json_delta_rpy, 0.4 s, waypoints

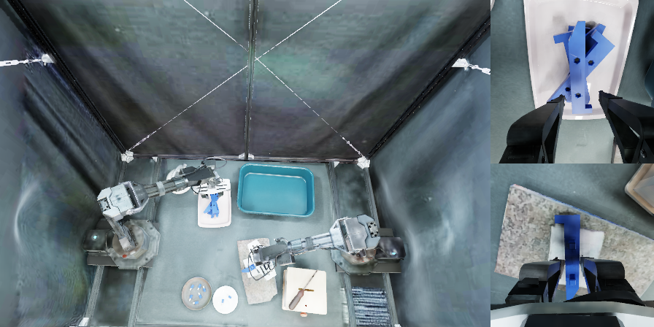R -72 -54 41, -1 3 -100, -87 -49 -1, 19. L 194 141 99, -1 0 -100, 16 -99 0, 35. Camera -219 19 1258, 45 -1 -89, 2 -100 2

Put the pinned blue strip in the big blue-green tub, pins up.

{"right": {"position": {"x": 48.9, "y": -31.0, "z": 100.3}, "rotation": {"roll": -0.2, "pitch": 0.0, "yaw": -0.1}, "grip": 0.00}, "left": {"position": {"x": -0.2, "y": 0.1, "z": 0.0}, "grip": 0.56}}
